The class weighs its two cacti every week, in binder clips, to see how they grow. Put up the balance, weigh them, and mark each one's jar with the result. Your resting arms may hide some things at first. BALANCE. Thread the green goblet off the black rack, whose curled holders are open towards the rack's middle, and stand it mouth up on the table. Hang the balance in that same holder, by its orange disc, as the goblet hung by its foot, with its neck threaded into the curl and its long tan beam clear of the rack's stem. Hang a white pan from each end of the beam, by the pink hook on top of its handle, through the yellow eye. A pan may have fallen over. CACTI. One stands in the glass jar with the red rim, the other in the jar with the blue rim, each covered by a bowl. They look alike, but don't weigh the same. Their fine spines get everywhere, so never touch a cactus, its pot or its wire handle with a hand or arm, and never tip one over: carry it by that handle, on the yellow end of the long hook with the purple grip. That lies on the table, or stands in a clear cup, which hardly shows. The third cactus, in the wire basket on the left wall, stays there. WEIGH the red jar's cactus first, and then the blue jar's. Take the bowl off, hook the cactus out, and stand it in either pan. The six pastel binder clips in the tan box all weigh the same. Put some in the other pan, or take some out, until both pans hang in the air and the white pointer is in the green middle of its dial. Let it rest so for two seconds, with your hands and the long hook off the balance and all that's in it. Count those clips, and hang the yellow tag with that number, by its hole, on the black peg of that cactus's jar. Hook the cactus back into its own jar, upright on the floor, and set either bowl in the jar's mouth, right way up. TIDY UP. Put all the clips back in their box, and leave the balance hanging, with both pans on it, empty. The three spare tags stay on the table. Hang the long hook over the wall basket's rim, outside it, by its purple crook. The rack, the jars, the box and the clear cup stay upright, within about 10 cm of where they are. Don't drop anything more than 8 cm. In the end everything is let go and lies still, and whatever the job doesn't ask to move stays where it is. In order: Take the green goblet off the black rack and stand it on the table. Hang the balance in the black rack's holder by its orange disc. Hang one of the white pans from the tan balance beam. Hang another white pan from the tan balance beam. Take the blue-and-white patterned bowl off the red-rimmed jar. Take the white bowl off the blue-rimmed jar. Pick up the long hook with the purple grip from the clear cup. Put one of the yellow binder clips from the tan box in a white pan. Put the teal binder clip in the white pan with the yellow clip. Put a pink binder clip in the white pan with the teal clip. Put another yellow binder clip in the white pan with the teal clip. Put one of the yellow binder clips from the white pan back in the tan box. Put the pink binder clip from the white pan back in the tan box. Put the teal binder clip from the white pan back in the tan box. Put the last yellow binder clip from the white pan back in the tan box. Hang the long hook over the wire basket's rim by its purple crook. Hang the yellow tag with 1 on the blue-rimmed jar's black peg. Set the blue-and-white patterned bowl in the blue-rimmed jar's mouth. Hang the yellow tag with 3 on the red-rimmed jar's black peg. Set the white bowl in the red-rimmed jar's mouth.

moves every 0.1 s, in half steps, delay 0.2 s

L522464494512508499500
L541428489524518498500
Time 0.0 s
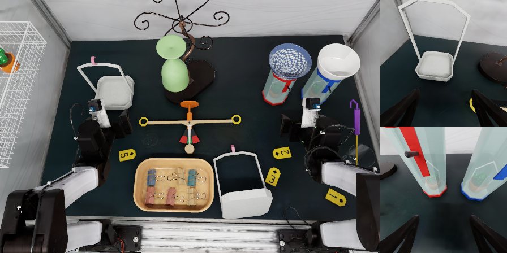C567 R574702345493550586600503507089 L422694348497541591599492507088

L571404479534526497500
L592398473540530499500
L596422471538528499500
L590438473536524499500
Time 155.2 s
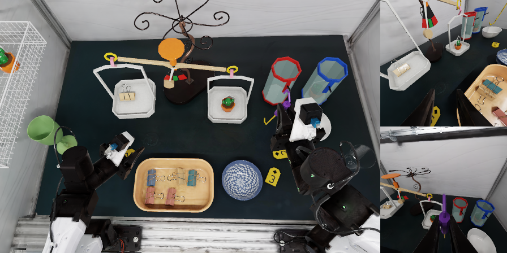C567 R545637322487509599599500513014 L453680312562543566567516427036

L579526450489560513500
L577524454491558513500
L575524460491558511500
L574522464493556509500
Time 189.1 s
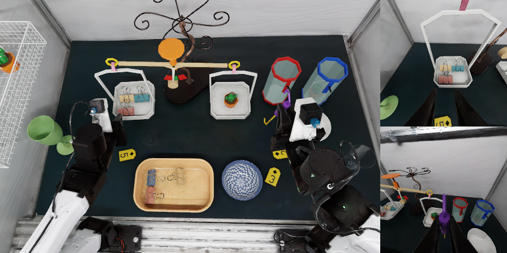C567 R545637322487509599599500513014 L432673334498544590600501502030

hold
hold
hold
hold
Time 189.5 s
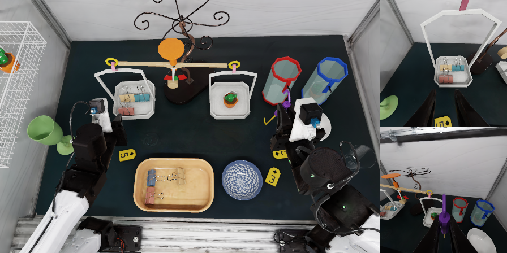C567 R545637322487509599599500513014 L432673334498544590600501502030

hold
hold
hold
hold
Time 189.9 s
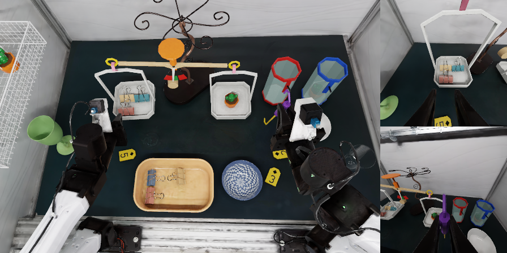C567 R545637322487509599599500513014 L432673334498544590600501502030

hold
hold
hold
hold
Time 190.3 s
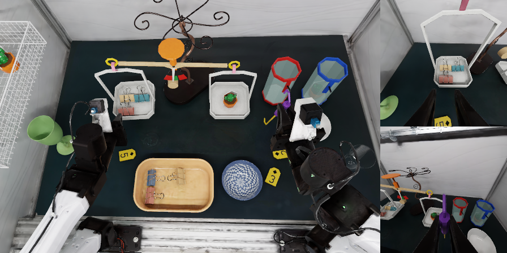C567 R545637322487509599599500513014 L432673334498544590600501502030

hold
hold
hold
hold
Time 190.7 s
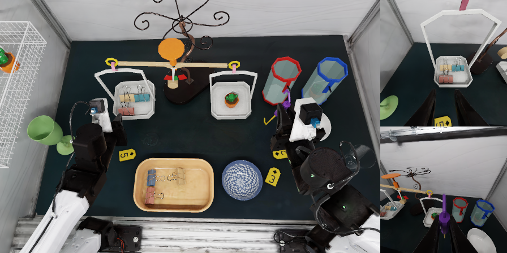C567 R545637322487509599599500513014 L432673334498544590600501502030

hold
hold
hold
hold
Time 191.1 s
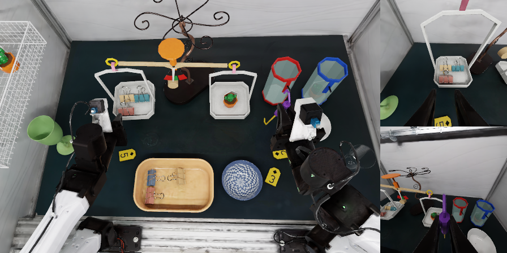C567 R545637322487509599599500513014 L432673334498544590600501502030

hold
hold
hold
hold
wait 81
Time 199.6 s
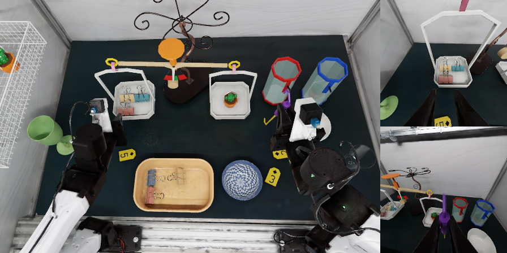C567 R545637322487509599599500513014 L432672334498544590600501502030

hold
hold
hold
hold
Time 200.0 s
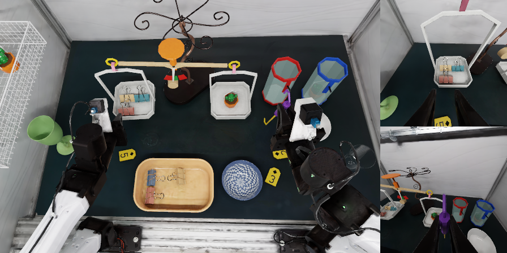C567 R545637322487509599599500513014 L432672334498544590600501502030

hold
hold
hold
hold
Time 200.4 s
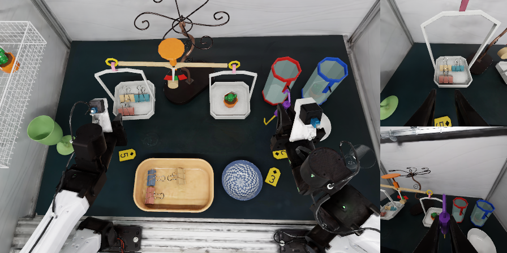C567 R545637322487509599599500513014 L432672334498544590600501502030

hold
hold
hold
hold
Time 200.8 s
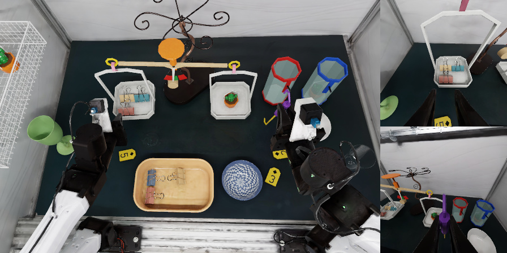C567 R545637322487509599599500513014 L432672334498544590600501502030

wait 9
L511510485496516502505
L522520472492530507505
L532530451491544509500
L535546433485550511500
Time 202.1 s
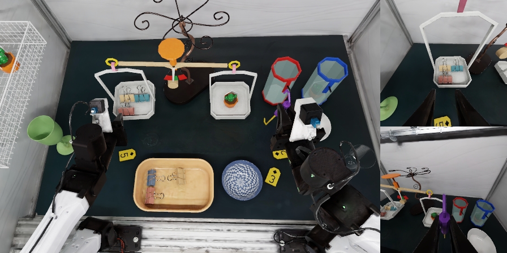C567 R545637322487509599599500513014 L434670333505542591600501494035

L540558421481554511500
L546560414479556512500
L550564412479558512500
L550568412477558512500
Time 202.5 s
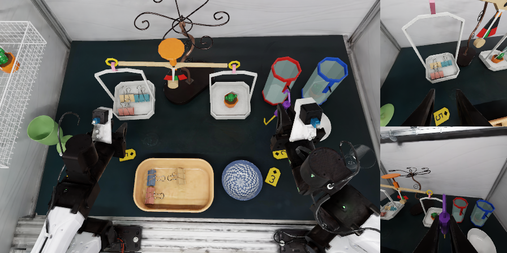C567 R545637322487509599599500513014 L438672325522543588596505474035

L550570416477558510500
L550568420477558510500
L550570424477558510500
L551568428479558510500
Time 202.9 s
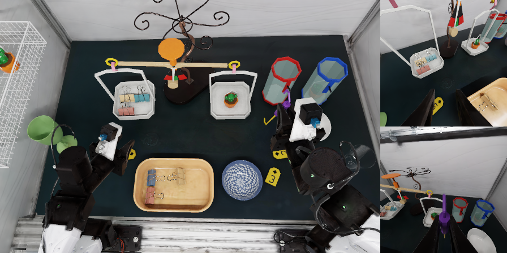C567 R545637322487509599599500513014 L446676313544549576584508446035

L549564432481558509500
L548564438481558507500
L546564442481558507500
L548560444482558507500
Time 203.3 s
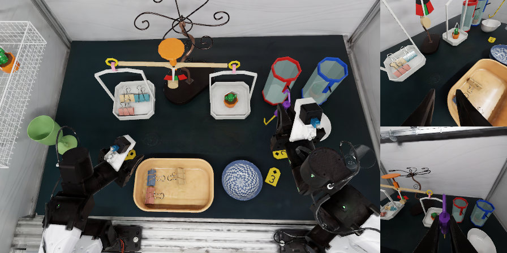C567 R545637322487509599599500513014 L452682306559556559566508426035

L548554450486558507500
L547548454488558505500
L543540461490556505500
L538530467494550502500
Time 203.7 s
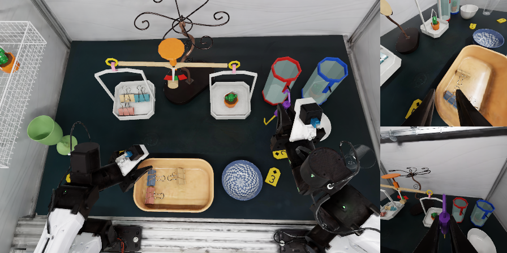C567 R545637322487509599599500513014 L458690301568562540547505412035

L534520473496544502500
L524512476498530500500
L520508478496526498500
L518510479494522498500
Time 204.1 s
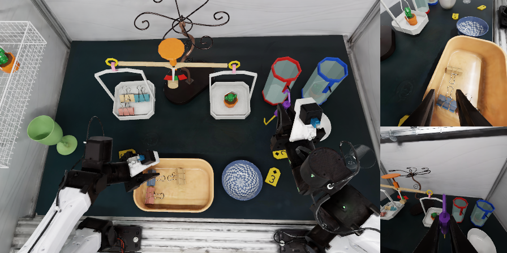C567 R545637322487509599599500513014 L463695299572566522527504404035

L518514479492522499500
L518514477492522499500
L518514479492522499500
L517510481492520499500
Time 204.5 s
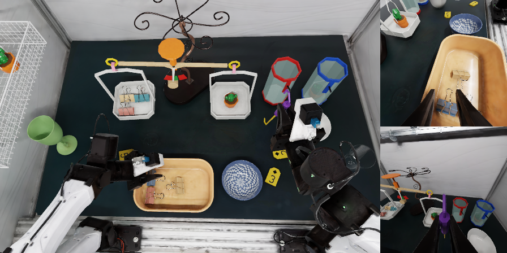C567 R545637322487509599599500513014 L465697298573567516517504402035

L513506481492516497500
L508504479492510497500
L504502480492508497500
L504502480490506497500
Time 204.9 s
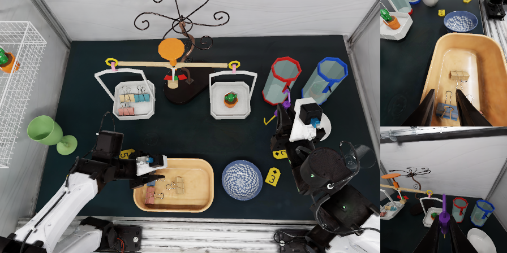C567 R545637322487509599599500513014 L466698298573567512512505401035

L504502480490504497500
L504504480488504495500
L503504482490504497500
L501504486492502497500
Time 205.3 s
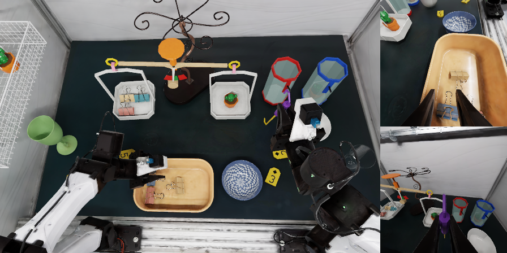C567 R545637322487509599599500513014 L466698298574567510511504401035

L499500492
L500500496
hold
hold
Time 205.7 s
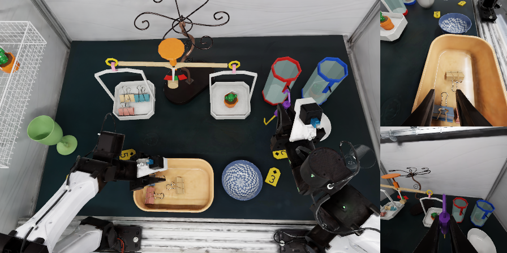C567 R545637322487509599599500513014 L467698296575566507509500400035

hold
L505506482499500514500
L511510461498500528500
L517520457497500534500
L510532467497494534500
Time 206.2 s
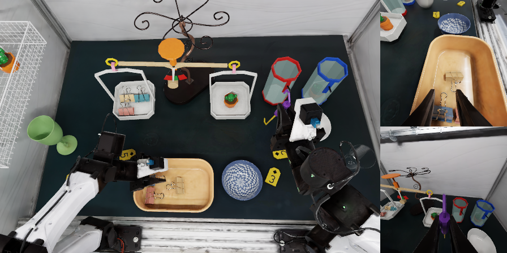C567 R545637322487509599599500513014 L469697293573568505506501400035

L497536488494486527500
L496538500496484520500
L499534510499486512500
L505532512501490508500
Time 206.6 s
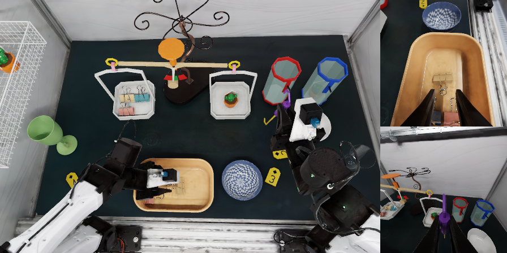C567 R545637322487509599599500513014 L472700287564577503504500400035

L505528514502492506500
L505524514504492506500
L507522514504494504500
L507524512504494504500
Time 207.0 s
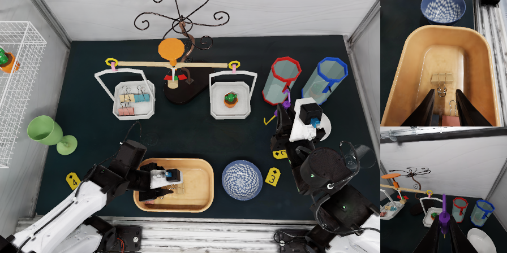C567 R545637322487509599599500513014 L473703288563578503506499400035

L509524511504494504500
L505520512504494504500
L503514512504494504500
L499512512504494504500
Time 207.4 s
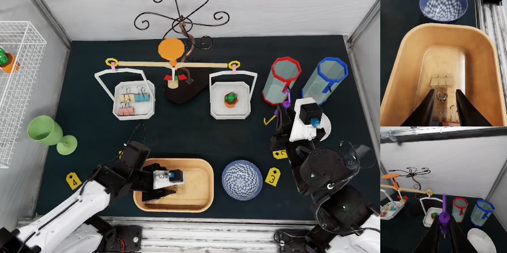C567 R545637322487509599599500513014 L474705288563578503506499400035

L497510508502494506500
L497512508502496506500
L496512506502496506494
L496510506502496504494
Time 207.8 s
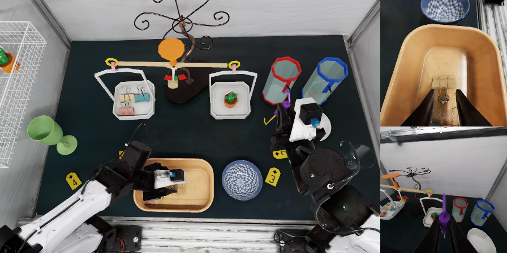C567 R545637322487509599599500513014 L475706288563578504507500400034

L496504504502496502488
L498502502502498502488
L500500502502500500488
L500498500500500500489
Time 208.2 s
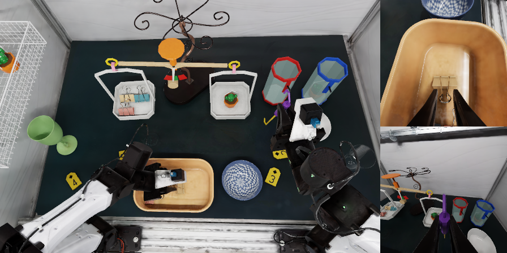C567 R545637322487509599599500513014 L474707289561579505508500400020

L500498500500500498490
L500498500500500498491
L500498500500500500494
L500498500500500498504
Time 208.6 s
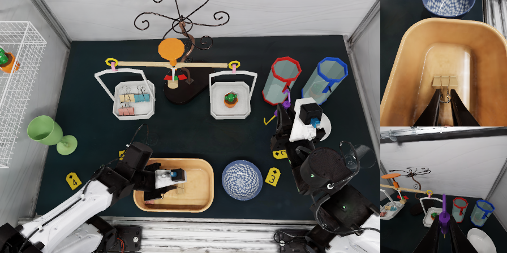C567 R545637322487509599599500513014 L474707289561579506508501400017

hold
hold
hold
hold
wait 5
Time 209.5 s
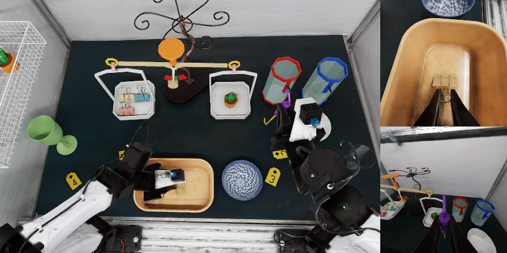C567 R545637322487509599599500513014 L474707289561579506508501400017

hold
L500472500
L500444500
L500424502502494500500
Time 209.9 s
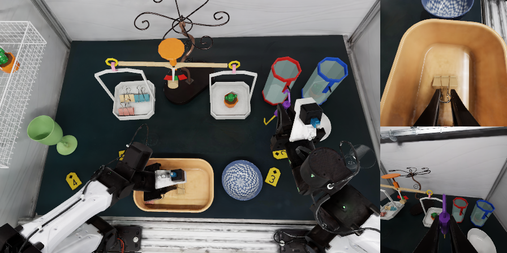C567 R545637322487509599599500513014 L474707289562579505508500400017

L501418508502488500500
L494436504500472500500
L488454505496460502500
L483462511498450502500
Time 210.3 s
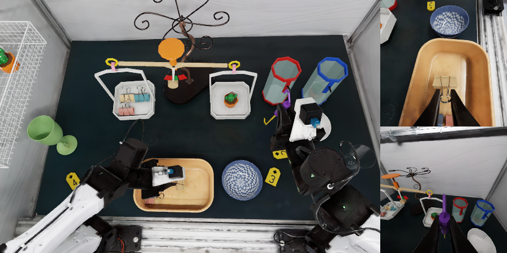C567 R545637322487509599599500513014 L475694290564576511512504401017

L480464524498444500500
L475464536500442500500
L471464544502440498500
L464462557506438498500
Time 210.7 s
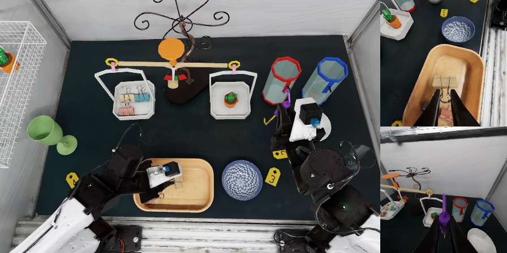C567 R545637322487509599599500513014 L473689290562574524533503406017

L461458567510440495500
L454456582512440493500
L447456594513440491500
L446456604517440489500
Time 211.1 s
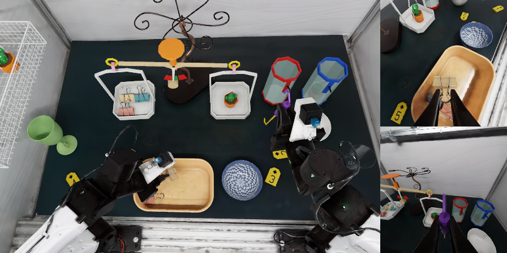C567 R545637322487509599599500513014 L467686297553574541559503419017

L448458606519444489500
L466462583519460493500
L466462583519460493500
L464464585519456493500
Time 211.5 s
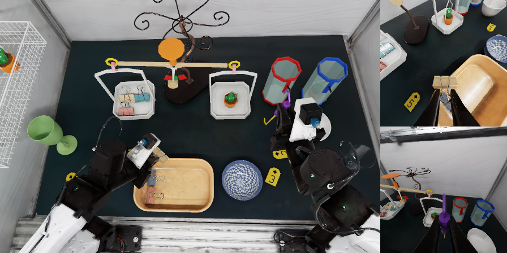C567 R545637322487509599599500513014 L460683308545570556576503435017

L457466593519448491500
L453464596521442490500
L457464591521442490500
L460462585521442490500
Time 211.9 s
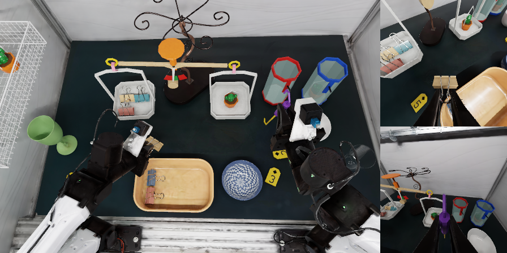C567 R545637322487509599599500513014 L456684317535568565586503450017

L467462569519454493500
L469458563521456492500
L472456560521456492500
L474456558519458493500
